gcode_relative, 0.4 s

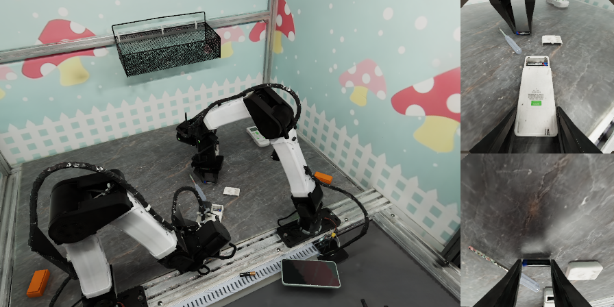R 314 -100 24, -2 -2 -100, -58 -81 3, 42. L 105 -9 16, 68 -46 -58, -56 -83 0, 54. Camera -416 156 759, 71 -33 -63, -43 -90 -1

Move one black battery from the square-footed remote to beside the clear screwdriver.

T1 G91 G1 X-0.4 Y-0.5 Z-10.7 A0.3 B0.0 C0.2 S36.8
T2 G91 G1 X0.0 Y0.0 Z0.0 A0.2 B-0.1 C-0.1 S13.4
